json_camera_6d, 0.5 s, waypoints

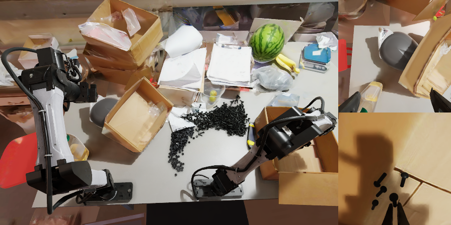R 521 163 860, 1 55 83, 96 -25 15, 5. L -318 -57 709, -2 9 100, 100 -5 3, 92. Camera 865, -2 -55 -83
{"right": {"position": [0.521, 0.163, 0.860], "rotation": [-0.294, -0.794, 0.533, 0.956, -0.251, 0.154], "gripper": 0.005}, "left": {"position": [-0.318, -0.057, 0.709], "rotation": [-0.056, -0.994, 0.089, 0.998, -0.054, 0.026], "gripper": 0.092}}

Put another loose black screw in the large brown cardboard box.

{"right": {"position": [0.521, 0.167, 0.862], "rotation": [-0.304, -0.789, 0.533, 0.953, -0.255, 0.167], "gripper": 0.000}, "left": {"position": [-0.318, -0.057, 0.709], "rotation": [-0.056, -0.995, 0.088, 0.998, -0.054, 0.026], "gripper": 0.092}}
